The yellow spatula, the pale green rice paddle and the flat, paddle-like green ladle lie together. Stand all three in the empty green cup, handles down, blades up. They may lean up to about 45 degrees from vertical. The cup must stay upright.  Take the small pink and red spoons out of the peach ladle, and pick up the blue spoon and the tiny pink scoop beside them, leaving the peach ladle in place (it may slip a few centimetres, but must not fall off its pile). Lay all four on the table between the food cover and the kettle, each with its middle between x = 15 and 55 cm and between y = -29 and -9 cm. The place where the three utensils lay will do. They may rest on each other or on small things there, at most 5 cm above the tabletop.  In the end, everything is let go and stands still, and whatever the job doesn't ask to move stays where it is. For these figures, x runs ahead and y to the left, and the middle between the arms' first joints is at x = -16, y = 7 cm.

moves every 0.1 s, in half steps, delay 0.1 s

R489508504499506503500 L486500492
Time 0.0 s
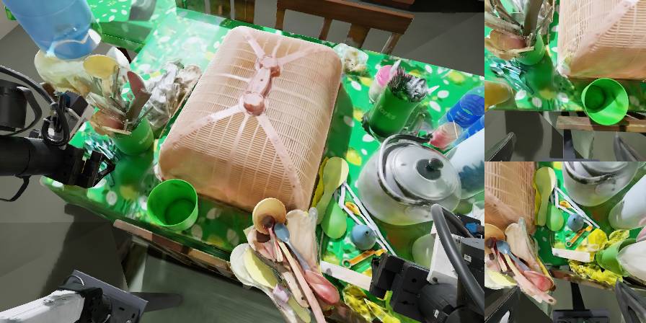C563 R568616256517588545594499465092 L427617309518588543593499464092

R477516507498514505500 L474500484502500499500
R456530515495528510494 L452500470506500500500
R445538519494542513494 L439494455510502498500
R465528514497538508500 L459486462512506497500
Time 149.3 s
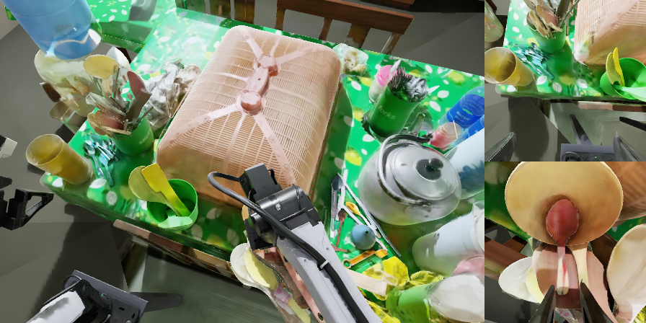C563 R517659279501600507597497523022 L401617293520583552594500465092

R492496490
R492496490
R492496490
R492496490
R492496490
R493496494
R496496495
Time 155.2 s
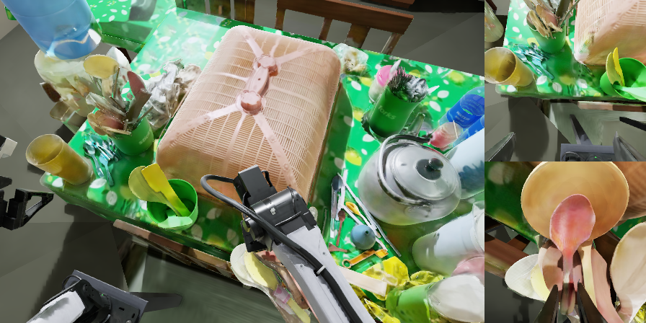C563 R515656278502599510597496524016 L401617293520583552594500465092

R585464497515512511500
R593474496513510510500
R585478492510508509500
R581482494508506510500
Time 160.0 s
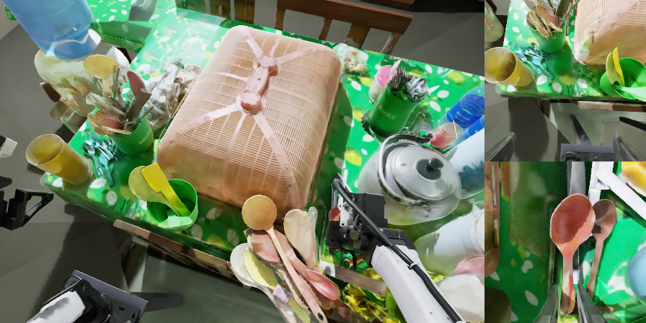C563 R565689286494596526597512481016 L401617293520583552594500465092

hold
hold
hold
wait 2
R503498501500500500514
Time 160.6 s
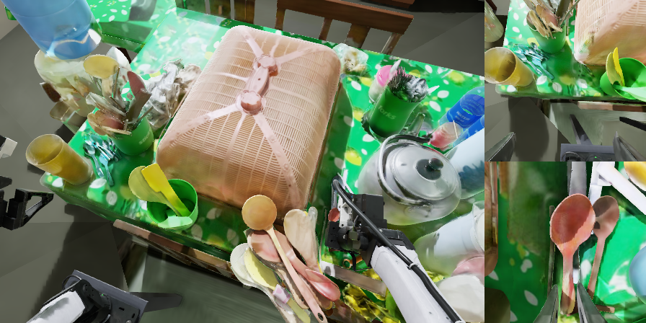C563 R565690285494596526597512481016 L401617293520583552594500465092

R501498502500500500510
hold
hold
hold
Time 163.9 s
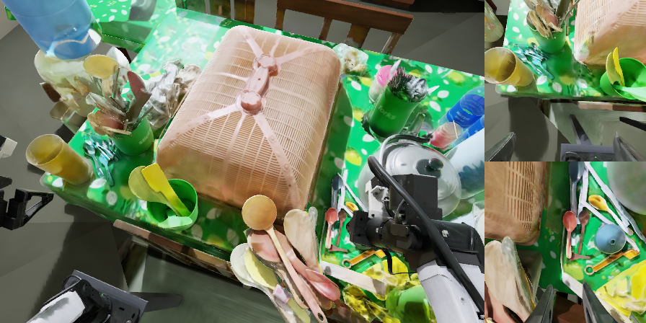C563 R567653282495595530598511481027 L401617293520583552594500465092

R511492496
R511494496501500497500
R511494496
R511494496
R511492496
R511492496
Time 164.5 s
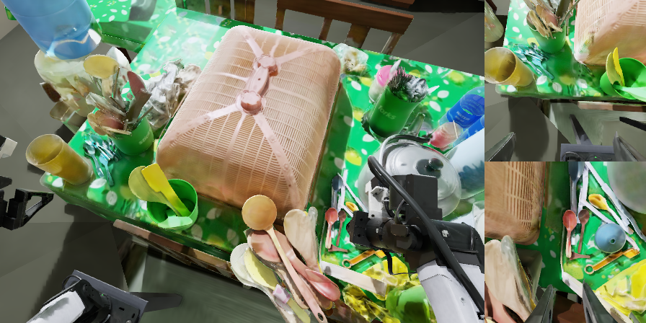C563 R567653282495595529598511481027 L401617293520583552594500465092

R512494497
R512492497
R512492497
R512492497
R512492497
R512492497
R510492498
R507494497
R504494499
R504494499
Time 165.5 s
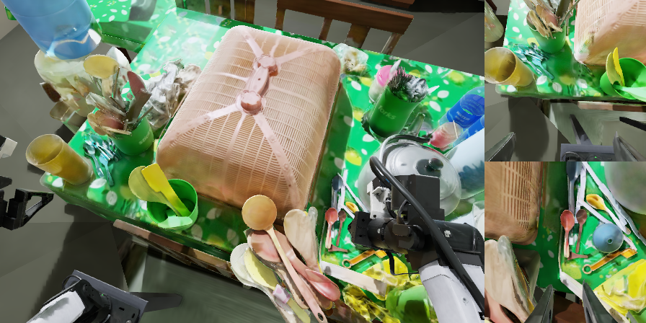C563 R568653282495596529598510481027 L401617293520583552594500465092

R504494499
R504494499
R502492499
R502494499
R502494499
R501494497
R501494497
R502494499
R502494499
R502494499
R502494499
R502494499
R501494497
R499494498
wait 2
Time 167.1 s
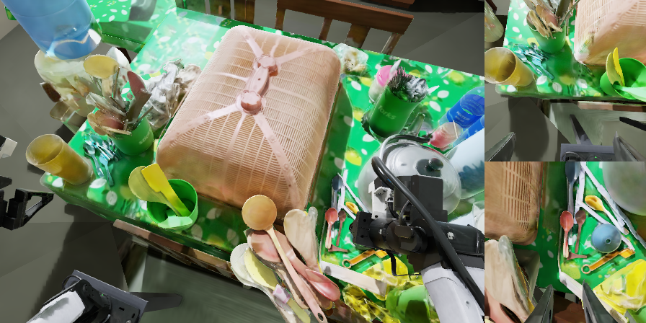C563 R568652282496595530598510481027 L401617293520583552594500465092

hold
hold
hold
hold
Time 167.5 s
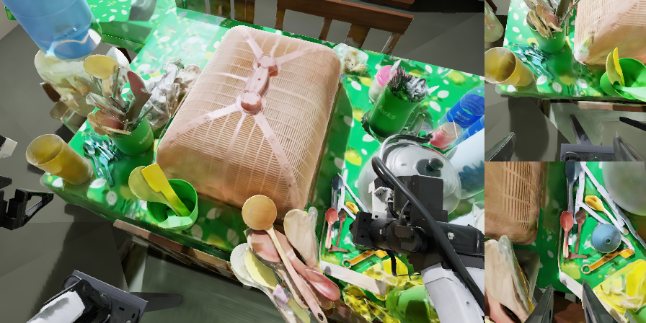C563 R568652282496595530598510481027 L401617293520583552594500465092

done
